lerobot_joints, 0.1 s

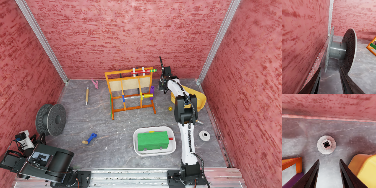R joints 7 139 120 -38 5 3, 601 -247 74, 56 -3 -83, 4 -100 6, 48. L joints 80 64 14 17 68 26, 191 498 130, 96 15 -22, 18 -98 10, 44. Camera -131 -60 883, 63 -1 -77, -1 -100 0
{"right_j1.pos": 6.8, "right_j2.pos": 138.8, "right_j3.pos": 120.2, "right_j4.pos": -38.0, "right_j5.pos": 4.9, "right_j6.pos": 2.6, "right_grip.pos": 51, "left_j1.pos": 80.0, "left_j2.pos": 64.5, "left_j3.pos": 13.6, "left_j4.pos": 16.5, "left_j5.pos": 67.7, "left_j6.pos": 26.0, "left_grip.pos": 47}

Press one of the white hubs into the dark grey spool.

{"right_j1.pos": 6.7, "right_j2.pos": 139.7, "right_j3.pos": 122.0, "right_j4.pos": -35.7, "right_j5.pos": 2.9, "right_j6.pos": 5.8, "right_grip.pos": 52, "left_j1.pos": 80.4, "left_j2.pos": 63.1, "left_j3.pos": 13.9, "left_j4.pos": 17.9, "left_j5.pos": 70.0, "left_j6.pos": 28.3, "left_grip.pos": 47}
